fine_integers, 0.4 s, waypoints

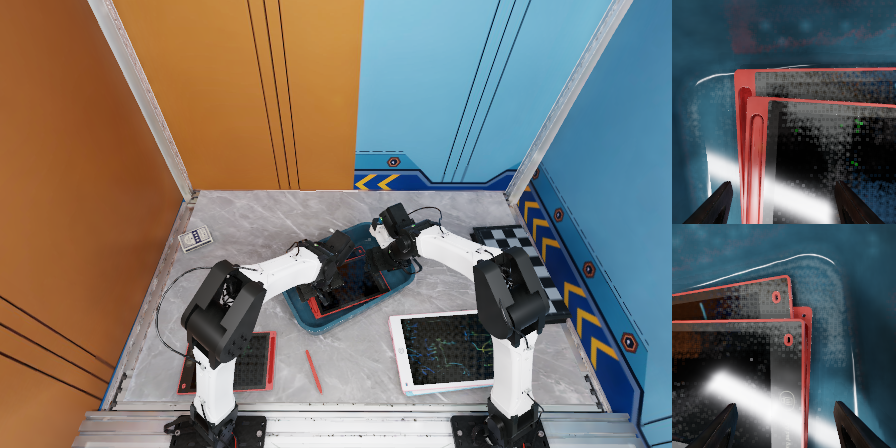R 409 -70 51, 25 31 -92, 35 -91 -21, 71. L 345 104 44, 32 10 -94, 42 -91 5, 74. Camera -126 54 875, 64 0 -77, 0 -100 0
40949,-6961,5113,-28025,-4689,-4450,7104,34530,10363,4416,-29963,-6736,-5347,7413

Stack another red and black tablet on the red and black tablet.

40995,-6784,5216,-27983,-4776,-4500,7040,34382,10216,4159,-29998,-6719,-5384,7286
